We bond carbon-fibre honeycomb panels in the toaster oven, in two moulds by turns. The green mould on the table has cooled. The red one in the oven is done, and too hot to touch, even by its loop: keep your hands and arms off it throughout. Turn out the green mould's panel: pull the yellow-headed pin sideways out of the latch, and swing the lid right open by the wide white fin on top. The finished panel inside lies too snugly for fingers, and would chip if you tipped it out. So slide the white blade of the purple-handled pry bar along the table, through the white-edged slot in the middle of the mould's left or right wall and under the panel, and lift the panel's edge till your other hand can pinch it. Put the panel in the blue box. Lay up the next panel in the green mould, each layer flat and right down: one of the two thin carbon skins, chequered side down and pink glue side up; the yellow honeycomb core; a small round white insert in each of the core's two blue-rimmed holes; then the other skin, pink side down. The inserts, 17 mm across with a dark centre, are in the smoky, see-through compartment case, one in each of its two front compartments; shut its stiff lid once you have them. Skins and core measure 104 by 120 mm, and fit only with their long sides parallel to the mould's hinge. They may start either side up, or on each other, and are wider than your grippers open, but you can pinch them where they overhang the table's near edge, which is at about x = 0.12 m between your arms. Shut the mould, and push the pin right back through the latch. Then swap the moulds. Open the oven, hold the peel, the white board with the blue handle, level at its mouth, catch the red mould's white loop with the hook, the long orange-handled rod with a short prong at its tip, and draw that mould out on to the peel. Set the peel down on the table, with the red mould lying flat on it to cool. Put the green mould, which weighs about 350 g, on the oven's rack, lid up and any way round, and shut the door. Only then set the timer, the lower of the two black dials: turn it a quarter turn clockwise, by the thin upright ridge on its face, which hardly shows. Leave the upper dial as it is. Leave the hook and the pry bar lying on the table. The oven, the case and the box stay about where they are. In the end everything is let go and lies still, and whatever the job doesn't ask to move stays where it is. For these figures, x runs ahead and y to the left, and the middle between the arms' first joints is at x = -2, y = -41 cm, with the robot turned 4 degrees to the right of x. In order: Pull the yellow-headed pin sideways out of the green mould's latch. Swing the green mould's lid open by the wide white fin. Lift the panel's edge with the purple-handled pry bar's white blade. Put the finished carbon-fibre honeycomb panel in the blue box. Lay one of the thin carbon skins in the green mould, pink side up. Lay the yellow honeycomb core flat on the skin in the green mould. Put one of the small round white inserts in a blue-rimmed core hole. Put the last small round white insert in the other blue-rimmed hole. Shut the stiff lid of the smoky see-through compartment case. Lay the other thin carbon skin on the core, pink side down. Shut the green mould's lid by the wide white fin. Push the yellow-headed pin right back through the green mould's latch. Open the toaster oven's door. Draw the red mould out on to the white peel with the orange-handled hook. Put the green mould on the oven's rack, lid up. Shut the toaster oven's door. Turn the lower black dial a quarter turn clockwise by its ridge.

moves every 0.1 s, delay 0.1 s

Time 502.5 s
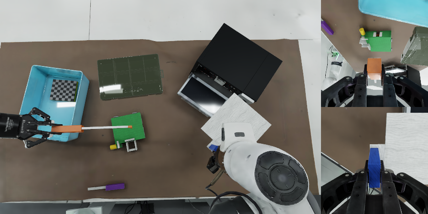C582 R551653236508600500569495573019e596584127 L417662254571571494497512599025e403584148

R450515531499497504490 L546493510497491502490
R457513528499498504490 L540494507497492502490
R456517529499498504490 L541495506497493502490
R456520531499498505490 L542495506497492501490
R453523533499498505490 L546495507497491501490
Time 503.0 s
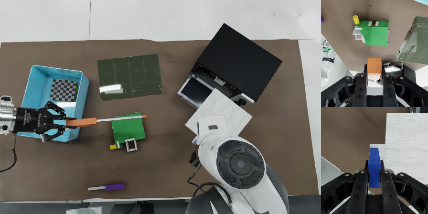C582 R539657240507600500564495577019e596583137 L430660259569572497490514598025e405584147

R459520529499499505490 L539497504498493501490
R466526531499498506490 L541498503497493501490
R474532534499498506490 L542498504497492501490
R479538537499498506490 L547498505497491502490
R482534532499499505490 L540499503498493501490
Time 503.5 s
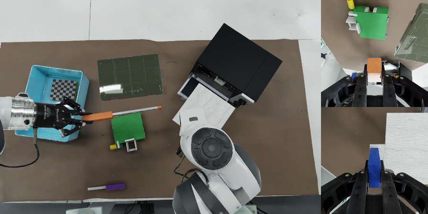C582 R530665247505600501559496581019e597584149 L444659264568573500483516597025e407584147

R492536530499500505490 L541500502497493501490
R502537530499501505490 L542501502497492501490
R511539530499502504490 L545502504497491501490
R513534527500502503490 L539503503497493501490
R510527522500501503490 L541504503497493501490
